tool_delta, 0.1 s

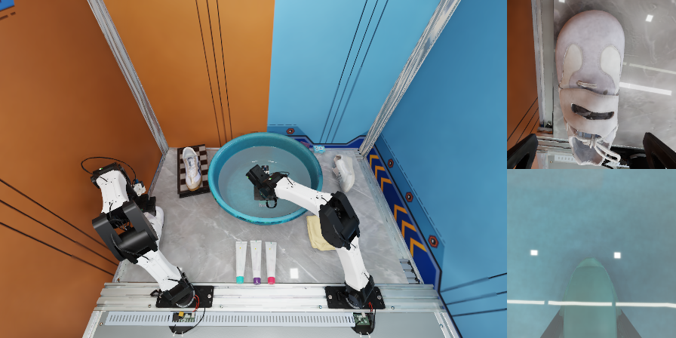R 48 812 523, -1 88 47, 100 0 2, 45. L -445 752 382, 2 100 -9, 98 0 19, 96. Camera 882, 0 77 64, 100 0 0

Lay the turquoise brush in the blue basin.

R500501522499503502462 L500500500500500500500
